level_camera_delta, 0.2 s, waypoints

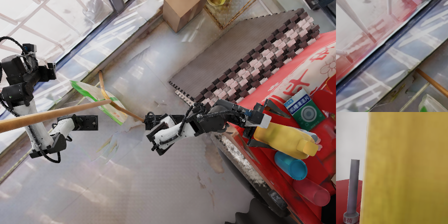R 339 743 -110, 87 -35 -36, -41 -10 -91, 94. L -474 1120 112, 1 88 47, 100 -1 1, 94. Camera 852, 3 100 -7, 100 -3 0

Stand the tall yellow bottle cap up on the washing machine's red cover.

R465482514497502494501 L500499500500499500501
